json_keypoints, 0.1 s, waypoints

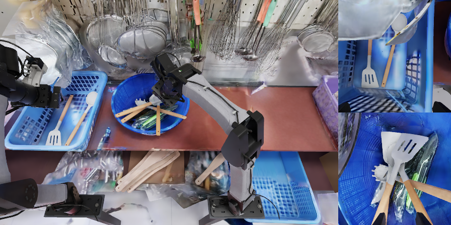R 376 -19 201, 41 23 -88, -53 -73 -43, 36. L 276 359 306, 48 2 -87, 0 -100 -3, 92. Camera -119 -38 825, 56 -1 -83, 1 -100 2
{"right": {"points": [327.2, -46.5, 306.5, 391.3, 1.1, 212.7, 361.5, -39.8, 188.4]}, "left": {"points": [217.6, 356.2, 411.0, 275.9, 303.2, 304.6, 275.4, 415.1, 307.5]}}

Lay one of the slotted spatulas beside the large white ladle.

{"right": {"points": [338.6, 19.0, 277.5, 399.7, 59.3, 178.3, 356.4, 30.7, 156.1]}, "left": {"points": [217.5, 356.2, 411.1, 275.8, 303.1, 304.7, 275.4, 415.1, 307.6]}}
